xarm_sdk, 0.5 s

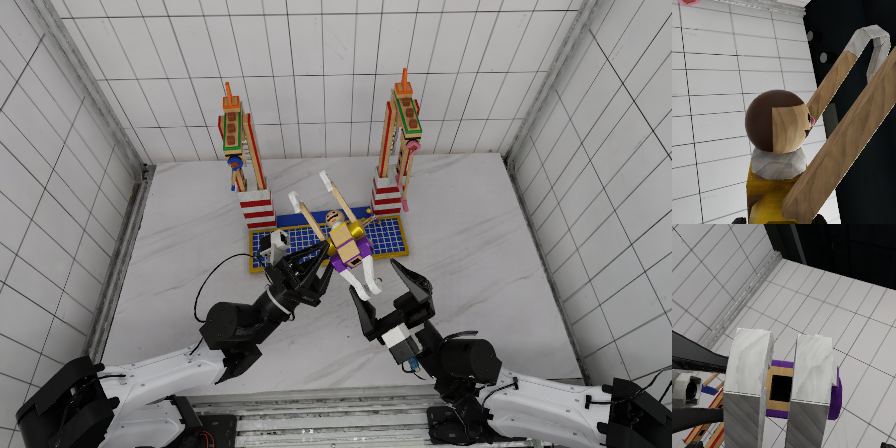R 173 -75 357, 58 59 56, 28 -79 54, 79. L 223 0 368, 51 -71 49, -14 50 86, 26. Camera -99 -2 933, 55 -2 -83, -4 -100 0
right.set_servo_cartesian([173.3, -75.1, 357.4, 44.1, -38.5, 168.4])
right.set_gripper_position(714)
left.set_servo_cartesian([223.0, -0.1, 367.9, 60.2, 9.0, 30.7])
left.set_gripper_position(238)

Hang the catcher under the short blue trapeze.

right.set_servo_cartesian([183.1, -65.1, 361.0, 39.5, -40.4, 171.2])
right.set_gripper_position(722)
left.set_servo_cartesian([221.5, 0.8, 368.5, 60.1, 9.2, 30.6])
left.set_gripper_position(0)
